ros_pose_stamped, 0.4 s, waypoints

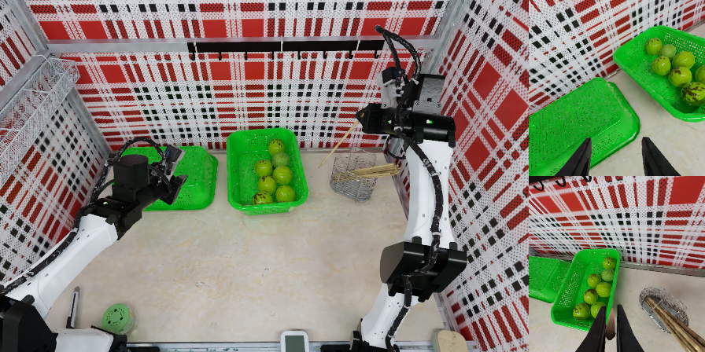R 484 -317 408, 80 37 -48, 26 -93 -27, 8. L 413 174 268, 84 -29 -46, -45 -85 -27, 45. Camera -125 -70 903, 64 0 -77, -1 -100 -1
right_pose: {position: {x: 0.4836, y: -0.3167, z: 0.4078}, orientation: {x: -0.858, y: -0.048, z: -0.477, w: 0.186}}
right_gripper: {position: 0.0082}
left_pose: {position: {x: 0.4126, y: 0.1740, z: 0.2680}, orientation: {x: 0.811, y: -0.272, z: 0.518, w: 0.004}}
left_gripper: {position: 0.0448}

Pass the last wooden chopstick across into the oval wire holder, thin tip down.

right_pose: {position: {x: 0.4924, y: -0.3882, z: 0.4114}, orientation: {x: -0.836, y: -0.081, z: -0.536, w: 0.088}}
right_gripper: {position: 0.0000}
left_pose: {position: {x: 0.4092, y: 0.1928, z: 0.2864}, orientation: {x: 0.818, y: -0.247, z: 0.519, w: 0.009}}
